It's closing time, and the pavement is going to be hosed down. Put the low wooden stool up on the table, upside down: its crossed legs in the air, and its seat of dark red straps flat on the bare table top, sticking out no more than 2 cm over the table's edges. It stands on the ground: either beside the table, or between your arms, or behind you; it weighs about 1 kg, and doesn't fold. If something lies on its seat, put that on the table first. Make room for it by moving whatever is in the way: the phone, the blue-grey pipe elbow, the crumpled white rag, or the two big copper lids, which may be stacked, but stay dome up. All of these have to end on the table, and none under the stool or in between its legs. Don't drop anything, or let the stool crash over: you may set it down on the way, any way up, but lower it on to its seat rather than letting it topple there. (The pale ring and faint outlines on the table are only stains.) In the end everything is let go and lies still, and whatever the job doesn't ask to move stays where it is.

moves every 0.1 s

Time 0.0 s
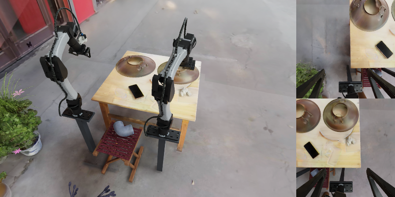C544 R554655478512586549597500475093 L390660525513590542596499473093

R493506503499497501500 L509508493499502501500
R486511507498495501500 L517516485498504502500
R477519511496492502500 L528527475496506503500
R471522514496490502500 L532530469497506504500
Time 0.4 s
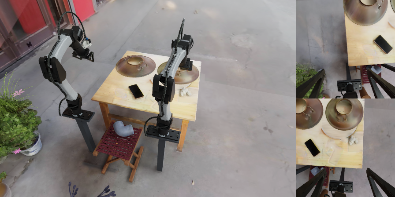C544 R549659480508588547598501482093 L397667519515592536594499465093

R468525515496489502500 L534533467498506504500
R466527517496489501500 L533536468499506504500
R465528518496489501500 L533538470500506503500
R465528519496489501500 L533538471500506502500
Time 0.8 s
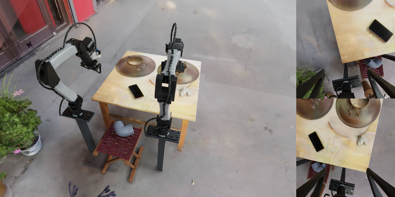C544 R539667484501590543600502495093 L409679508515594529588500453093

R465530519496490500500 L533538471501506501500
R465531520496490500500 L534538472501506501500
R464531519497491500500 L534538471502507500500
R465530519498491499500 L534538471502507499500
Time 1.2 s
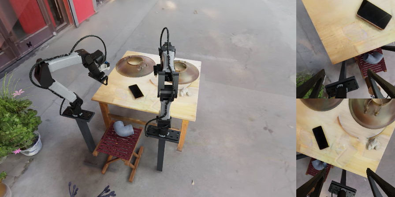C544 R526677489494592538599502510093 L421694495516596523580501440093

R464530518498492499500 L534537470503508498500
R463530518499492499500 L535536469503508497500
R463530518499492499500 L535536468503508496500
R463531517500493499500 L536538467503508496500
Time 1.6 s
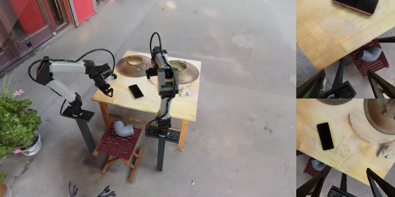C544 R514687494491593535597501522093 L431707481519596519569501427093

R463530517500493499500 L535539465503509495500
R462531516501494499500 L536538464503509494500
R462531516501494500500 L537536463504509493500
R462531515502495500500 L538535462504510491500
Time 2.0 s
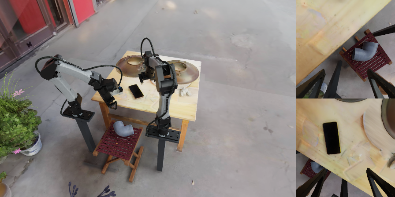C544 R500698499488594533594501533093 L442723464523596516554501416093

R462531516502496500500 L538535461505510489500
R461531516502496500500 L538535461505510488500
R463530515503497501500 L539534461505509486500
R466528513503497501500 L540532461505509484500
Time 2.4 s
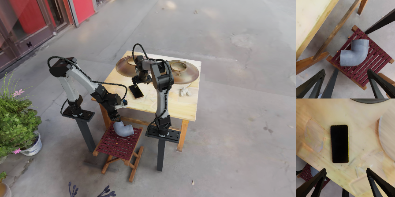C544 R487708502486593533592500540093 L450737449531594514539501408093

R471524511503499501500 L537527467505507484500
R475521511502499501500 L535521472505506484500
R484514507 L527509486503502487500
R492509504 L518500496502499490500
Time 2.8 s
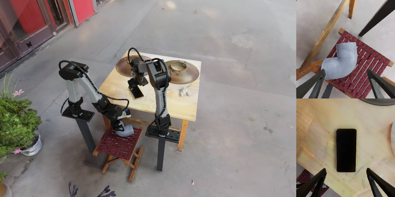C544 R480714505484593534591500542093 L458745440542590512529499404093

R497503502 L511495503502497493500
R498503501 L505497505503497496500
R499503499 L501499506503497498500
R499503499 L500500507503497499500
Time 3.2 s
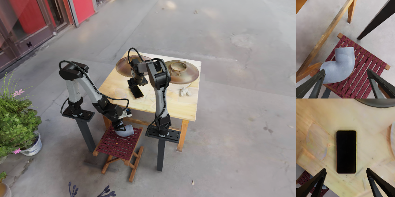C544 R480714506483592535591500542093 L460744439546588513530498405093

R499504498 L499501506502498500500
R499503499 L499501503
R500502499 L498501502
L498501501
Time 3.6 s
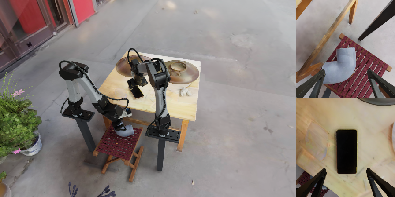C544 R480715505484592535591500541093 L460744440546588515531500405093

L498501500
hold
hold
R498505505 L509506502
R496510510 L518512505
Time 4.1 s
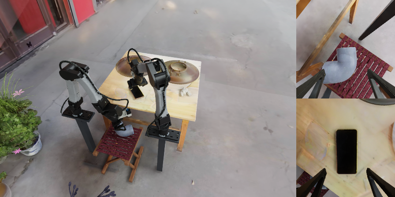C544 R480715505484593534591500541093 L460745441546588515532500405093

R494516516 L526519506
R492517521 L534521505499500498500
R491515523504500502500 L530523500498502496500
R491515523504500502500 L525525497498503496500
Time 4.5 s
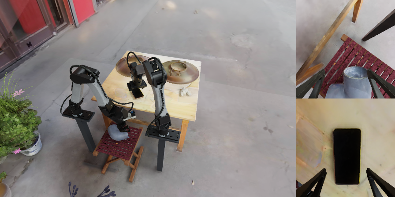C544 R478724509486594531591500541093 L465755444542589519535503406093

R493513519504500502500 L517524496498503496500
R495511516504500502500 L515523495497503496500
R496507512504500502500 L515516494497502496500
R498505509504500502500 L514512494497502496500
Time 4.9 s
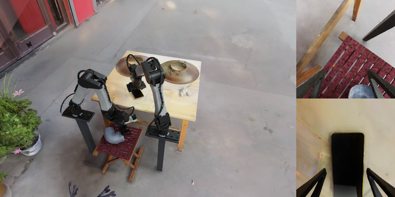C544 R477729511485593533591500541093 L467762445543588518534503406093

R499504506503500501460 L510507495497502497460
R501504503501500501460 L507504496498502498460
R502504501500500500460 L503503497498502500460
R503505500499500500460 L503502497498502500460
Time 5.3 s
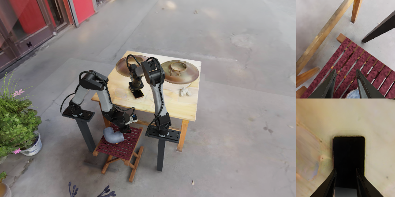C544 R476728513484592535591500541046 L469763444546587518534501406045

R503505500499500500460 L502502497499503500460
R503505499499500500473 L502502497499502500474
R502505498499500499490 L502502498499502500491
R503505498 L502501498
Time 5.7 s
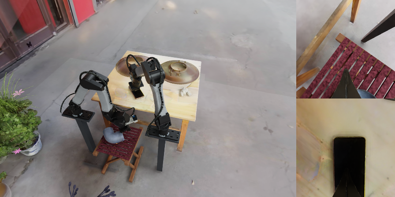C544 R475728513483592536591501541000 L469764444546587517533501406000

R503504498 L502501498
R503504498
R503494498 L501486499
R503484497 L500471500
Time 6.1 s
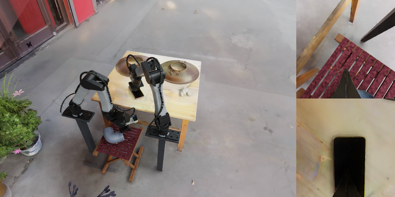C544 R475728513483592536591501541000 L469764443546587516532500405000

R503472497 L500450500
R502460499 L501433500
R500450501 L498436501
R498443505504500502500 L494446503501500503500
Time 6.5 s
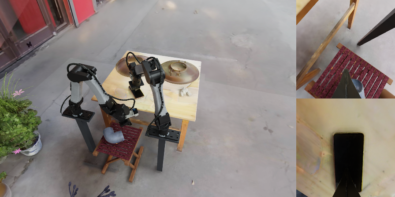C544 R476725512486594530591500541000 L472744442550585514532497405000

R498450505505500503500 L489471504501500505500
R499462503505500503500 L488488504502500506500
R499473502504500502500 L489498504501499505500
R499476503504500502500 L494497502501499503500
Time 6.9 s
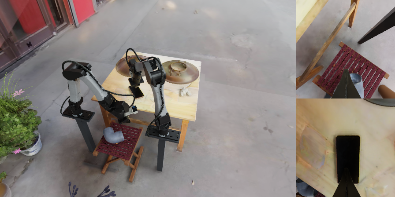C544 R477720511486594531591500541000 L470741443546588515532500405000

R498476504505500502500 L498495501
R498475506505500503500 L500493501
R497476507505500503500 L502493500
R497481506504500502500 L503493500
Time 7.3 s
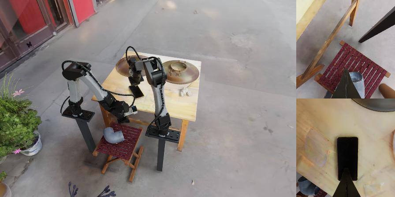C544 R476715512485593534591500541000 L469740443544588515532501405000

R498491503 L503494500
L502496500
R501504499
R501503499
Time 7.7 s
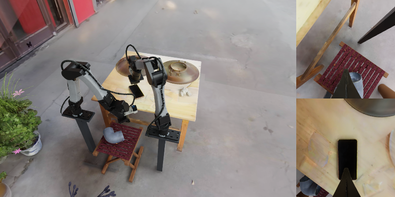C544 R476713513484592535591500541000 L469739443545588515532500405000

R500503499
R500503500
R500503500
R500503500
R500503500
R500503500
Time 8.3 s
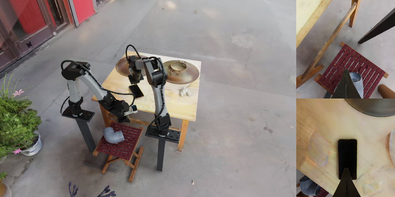C544 R476713513484592535591500541000 L469739443545588516533500405000

R500503500
R500502500
R500502500
R500502500
R500502500
R500502500
R500502500
R500502500500500500520 L496501498501508501522
R500502500500500500520 L492501497501515503522
R500502500500500500528 L486503494502526506532
R500502500500500500514 L480506492503534508516
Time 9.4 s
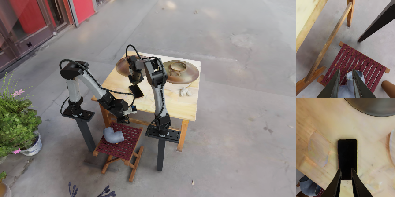C544 R476713513484592535591500541028 L468738443546588512520503402032

R500502500500500500522 L475509490504540510524
R500501500500500500515 L470511488504544510516
R500501499500500500521 L467511486504546511524
R500501499500500500514 L464512486503547511516
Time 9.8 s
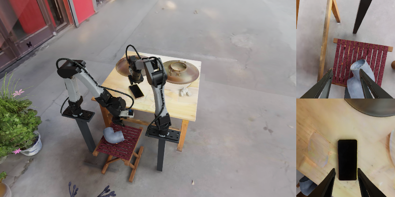C544 R476713513484592535591500541055 L461739441541591500482508402063

R500501499500500500521 L461512485503547511524
R500501499500500500514 L458513486503547511516
R500501499500500500521 L454514486502548511518
R500500499500500500514 L452514486501548510510
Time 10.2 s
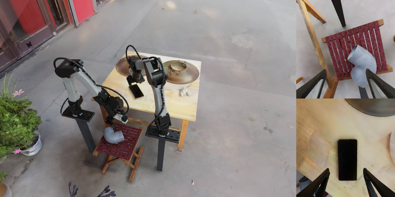C544 R476713513484592535591500541078 L453741438532594490447509416087

R500499499500500500514 L449514486500547510506
R500499500500500500507 L448513486499546510500
L452511487499541510500
L455509488498537509500
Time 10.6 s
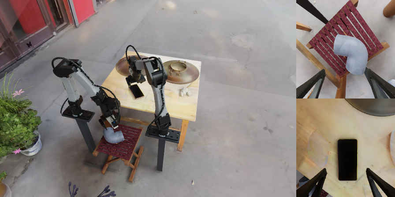C544 R476714513484592535591500541092 L440744436518597483415506447092

L466507490497526508500
L475505492496517506500
L482504492496510505500
L484504492496506505500
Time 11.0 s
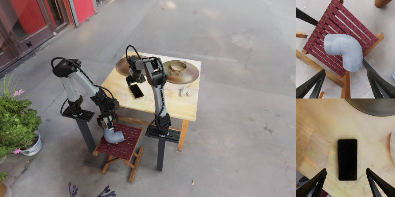C544 R476714513484592535591500541092 L436745436513597481408505461092

L486504493496504505500
L486504493495504505500
L488503494496503504500
L491502496497502503500
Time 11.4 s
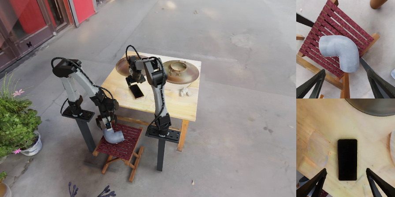C544 R476714513484592535591500541092 L434745434510597478407501464092

L495501498
L498501499
hold
hold
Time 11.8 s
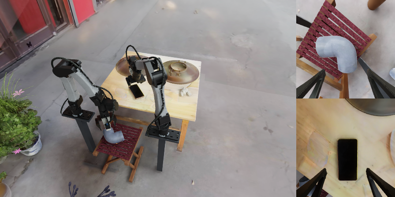C544 R476714513484592535591500541092 L433745434509597477407500464092

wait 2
R500506500 L499508502
R501513501 L497516504
R502521501 L495525505
R503529500 L498529504
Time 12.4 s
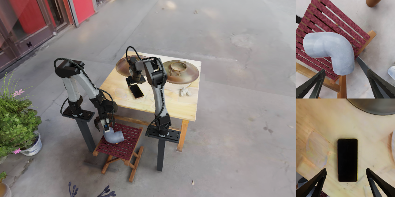C544 R476715513484592535591500541092 L429749434505597477406497465092

R503534501 L504530504
R502535502 L509530502500500496500
R500531503 L512526501499500495500
R500526503 L513523500499500494500
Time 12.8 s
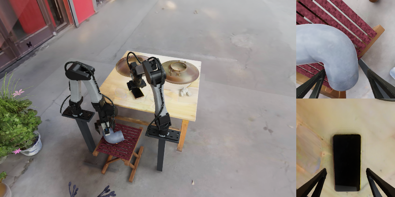C544 R477725512485593534591500541092 L428760435504597477406496465092

R499520504 L510518500499500495500
R499517503 L509515500499499495500
R500514503 L510510500499499496500
R501513501 L508508500500499497500
